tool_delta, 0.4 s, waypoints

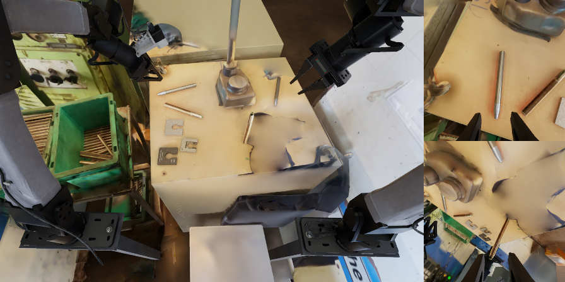R 213 364 384, -50 86 8, 60 41 -69, 29. L -167 450 519, 57 78 25, 44 -4 -89, 36. Camera 535, 1 85 53, 100 -1 0

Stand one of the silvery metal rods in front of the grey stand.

R510499456500518473501 L502500541494511515499
